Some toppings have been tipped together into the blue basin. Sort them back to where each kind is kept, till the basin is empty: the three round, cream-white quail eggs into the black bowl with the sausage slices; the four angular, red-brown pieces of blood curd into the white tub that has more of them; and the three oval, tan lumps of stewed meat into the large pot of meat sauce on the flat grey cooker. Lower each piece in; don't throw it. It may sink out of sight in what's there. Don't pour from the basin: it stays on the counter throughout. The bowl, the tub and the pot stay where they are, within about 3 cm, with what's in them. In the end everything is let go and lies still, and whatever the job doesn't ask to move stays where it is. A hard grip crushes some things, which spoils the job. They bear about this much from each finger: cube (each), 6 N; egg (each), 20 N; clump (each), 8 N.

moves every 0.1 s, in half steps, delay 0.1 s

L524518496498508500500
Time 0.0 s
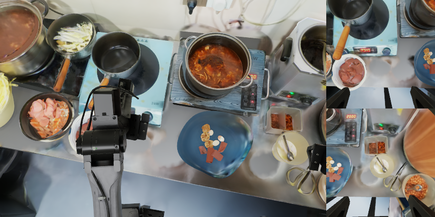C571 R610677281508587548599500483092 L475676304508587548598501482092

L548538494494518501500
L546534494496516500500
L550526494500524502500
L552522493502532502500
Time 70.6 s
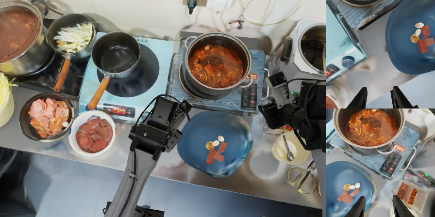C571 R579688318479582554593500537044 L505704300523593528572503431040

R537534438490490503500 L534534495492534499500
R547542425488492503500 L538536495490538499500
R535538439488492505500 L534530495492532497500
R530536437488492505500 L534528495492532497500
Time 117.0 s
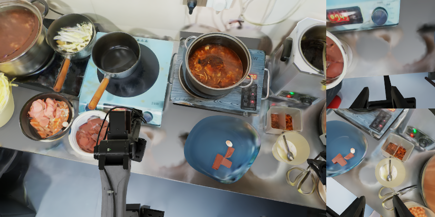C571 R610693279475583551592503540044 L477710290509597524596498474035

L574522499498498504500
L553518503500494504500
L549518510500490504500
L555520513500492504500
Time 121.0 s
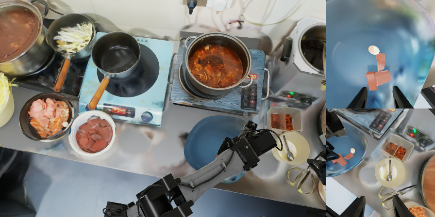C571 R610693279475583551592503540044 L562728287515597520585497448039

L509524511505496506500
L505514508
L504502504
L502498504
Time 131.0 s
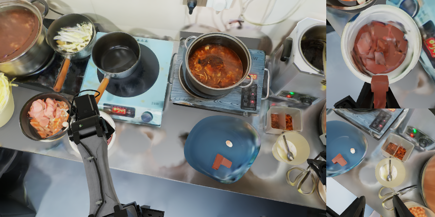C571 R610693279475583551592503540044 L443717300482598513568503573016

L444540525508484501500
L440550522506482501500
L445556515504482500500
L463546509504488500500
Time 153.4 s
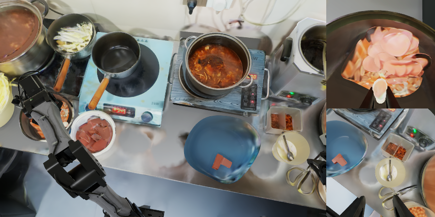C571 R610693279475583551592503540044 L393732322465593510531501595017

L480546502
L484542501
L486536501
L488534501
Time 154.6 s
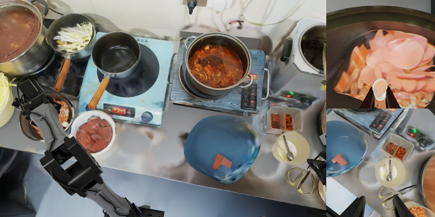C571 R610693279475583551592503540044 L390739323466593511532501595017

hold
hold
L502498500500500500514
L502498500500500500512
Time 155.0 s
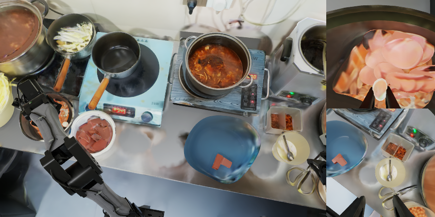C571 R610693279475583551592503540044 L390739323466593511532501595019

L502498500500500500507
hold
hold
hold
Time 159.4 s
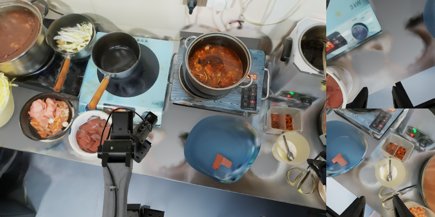C571 R610693279475583551592503540044 L482715293519594527579502439038

L566496470498534496500
L570498470497536494500
L574500471496538496500
L564500474496534496500
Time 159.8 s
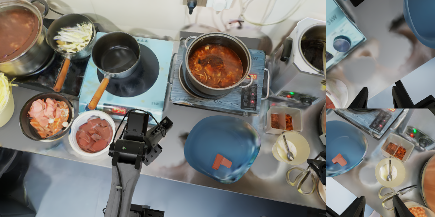C571 R610693279475583551592503540044 L492716291524594523566502425038

L570502478496536496505
L575502483496540496505
L565498486498534496500
L572492494501536494500
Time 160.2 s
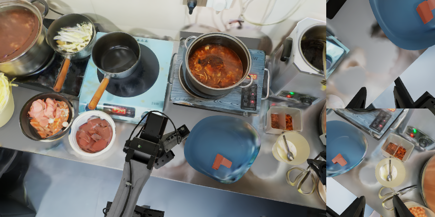C571 R610693279475583551592503540044 L502718287526595514550499414042

L580482499505540491500
L573480503507534491500
L579482503505538491500
L584482500505540491500
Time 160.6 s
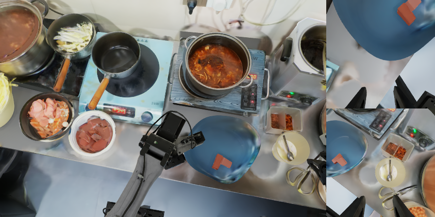C571 R610693279475583551592503540044 L511720285528596508534498406042

L574482501505534491500
L580482499503538490500
L584484496503542490500
L574482497503536490500
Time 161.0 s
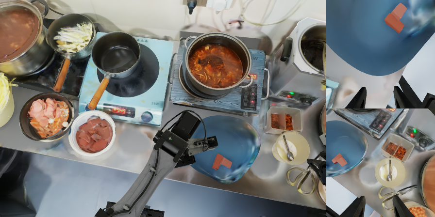C571 R610693279475583551592503540044 L521721285529596503517498401042

L580486493501540492500
L585486490501542492500
L574484493501536492500
L575492487499540492505
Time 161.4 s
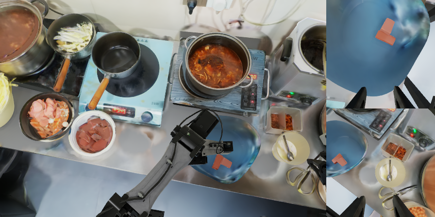C571 R610693279475583551592503540044 L532721284529596498497499400042

L579494487499544492505
L571492488499536492500
L573502481497540494500
L567506482497540494500
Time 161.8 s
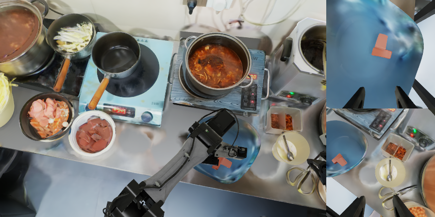C571 R610693279475583551592503540044 L541723284529596493479499402047

L565504484497536494500
L557510481497526494500
L547508482497516492500
L545508486497510492500
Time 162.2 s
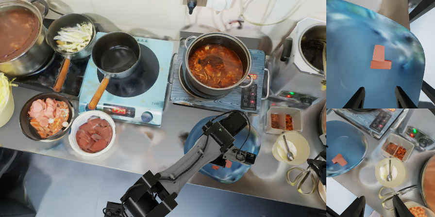C571 R610693279475583551592503540044 L549727282527596488465498406047

L541506490497506492500
L537506491497504492500
L535502491497504492500
L533500489497502494500
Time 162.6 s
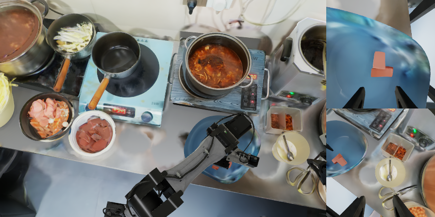C571 R610693279475583551592503540044 L552730282527595488462499408047

L531504489495502494500
L531504489495500494500
L529502491495500494500
L525498490496500496500
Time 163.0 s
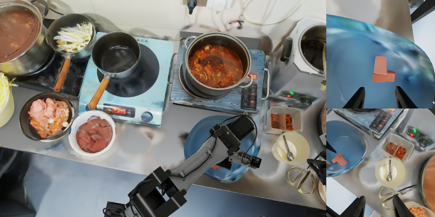C571 R610693279475583551592503540044 L555732281528595488460500408047

L521494490496500496500
L517492490496498496500
L517490492496498496500
L517490492496498496500
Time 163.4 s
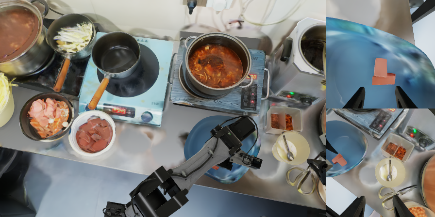C571 R610693279475583551592503540044 L555732281527595488460500408047

L517490492496498496500
L513490493496500496500
L507494493
L503498494
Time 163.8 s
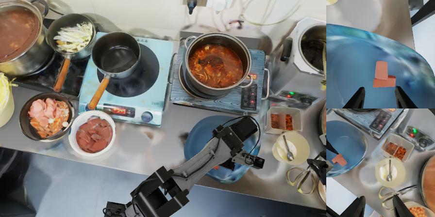C571 R610693279475583551592503540044 L557732281529595487461500408047

L500500496
hold
hold
hold
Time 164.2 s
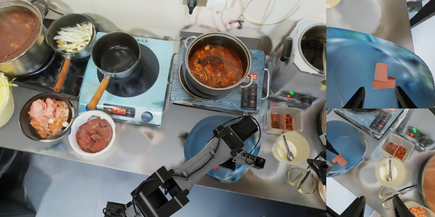C571 R610693279475583551592503540044 L558731280530594486461499408047

L500524498500506500500
L502550496500514500500
L501572492500516500496
L499584490500518502500
L499578492502514500500
L506564495504510498500
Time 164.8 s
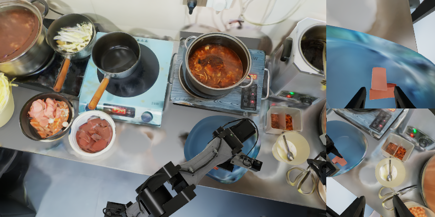C571 R610693279475583551592503540044 L558740279527595483457496410043

L504552498504508496500
L504544498504506496500
L500532498502506498495
L498522496502506498495
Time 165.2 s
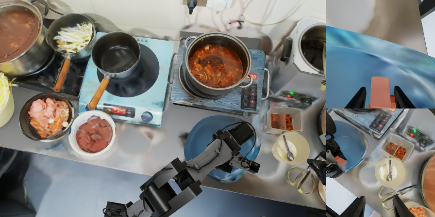C571 R610693279475583551592503540044 L559747279528595483455498411042

L496516496502506500495
L493514495502504500495
L491514493500504502495
L489514493500504502495
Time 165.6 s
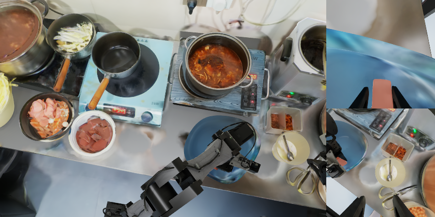C571 R610693279475583551592503540044 L560748279529594484455499411035

L490512495500504502495
L494508497500504500495
L496504498500502500495
L498500500500500500495
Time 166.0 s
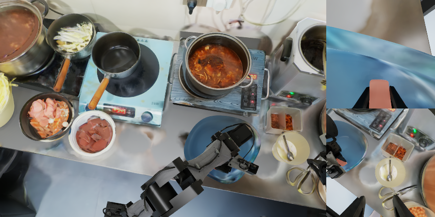C571 R610693279475583551592503540044 L559749279528594483453499412028

L496500500500500500495
hold
hold
hold
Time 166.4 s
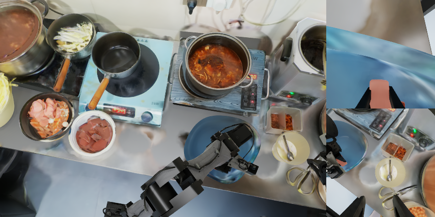C571 R610693279475583551592503540044 L559750279529594484453499412024

hold
L496480500
L496462502
L494432505
L492404505
L493374507
L493356509
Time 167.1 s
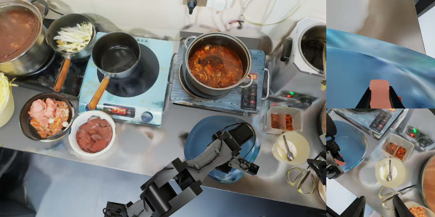C571 R610693279475583551592503540044 L558745278527595482452497412024

L489388507
L484426501
L482460498
L486470499
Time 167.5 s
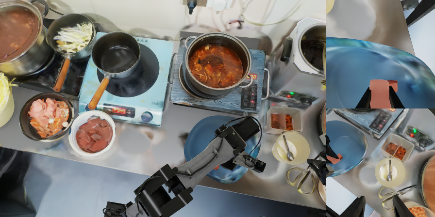C571 R610693279475583551592503540044 L559733279529594483452499413024

L492468505
L495468507
L499468508
L503472506
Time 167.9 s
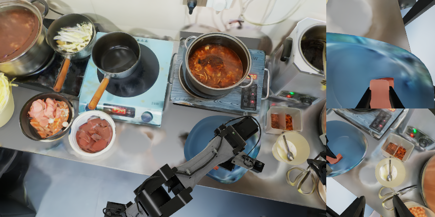C571 R610693279475583551592503540044 L557732279527595482452497412024

L502482504
L502494500
hold
hold
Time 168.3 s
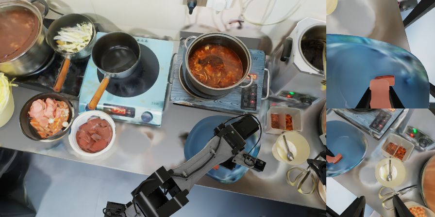C571 R610693279475583551592503540044 L557729279529594484452499412024

hold
L475480508500492500500
L449456515498486498500
L423450519498478496500
L411458516495472494500
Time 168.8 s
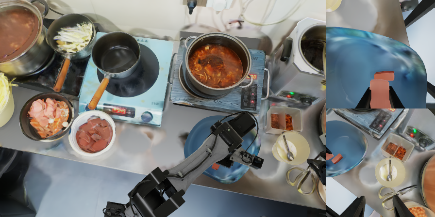C571 R610693279475583551592503540044 L554725282531594486457501410024

L408482506494472497500
L408504504490472499500
L410512506490472499500
L412512508490472497500
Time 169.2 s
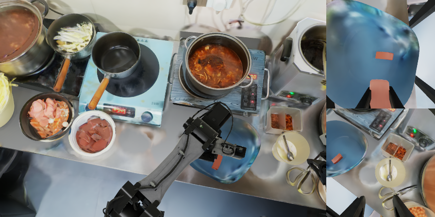C571 R610693279475583551592503540044 L539718286537592491471503404024

L415510510494472497500
L417510510493472495500
L416512508493474495500
L417514510495474494500
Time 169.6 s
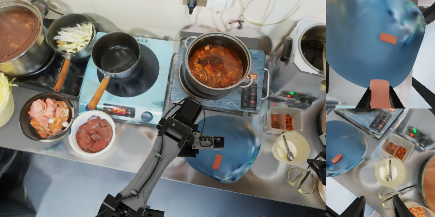C571 R610693279475583551592503540044 L525717290541591497489502401024

L416514508495474492500
L418514507495476492500
L420514507495476492500
L420514507495478492500
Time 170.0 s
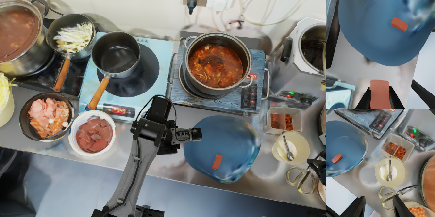C571 R610693279475583551592503540044 L510717294545589505507502400024

L422516505493478493500
L422514505495478492500
L424514503495478490500
L424514503495478490500
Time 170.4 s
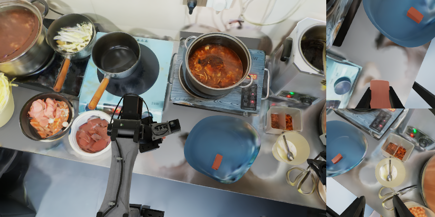C571 R610693279475583551592503540044 L495716298546587514524503403024

L424514503495478490500
L426516505495478490500
L428516506495478490500
L429516510497478488500
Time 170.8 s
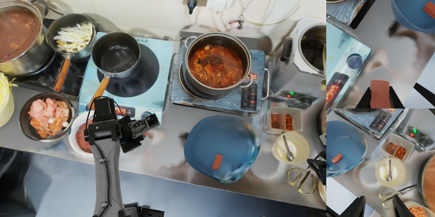C571 R610693279475583551592503540044 L481716301546586523539503408024

L427518517497478488500
L426516521497478488500
L424516525499476488500
L424518525499476488500
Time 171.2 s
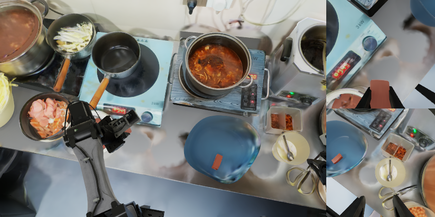C571 R610693279475583551592503540044 L467716303545584531553503415024

L424522525501476488500
L428534529503478490500
L436544528503482492500
L444548529505486493500
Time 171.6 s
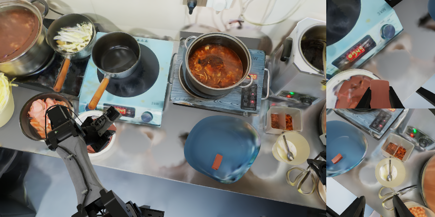C571 R610693279475583551592503540044 L455718305544582537565500424024

L452546528506488495500
L470538523504492496500
L484542518
L491546513
